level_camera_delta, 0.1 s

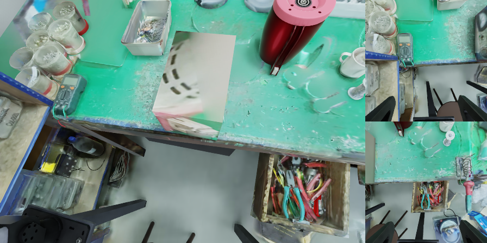R 308 207 18, 8 90 43, 98 0 -19, 85. L -382 208 167, 12 90 43, 97 -2 -22, 85. Camera 517, -10 93 35, 99 10 0

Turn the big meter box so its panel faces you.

R482519528509490499474 L524517502509508500474
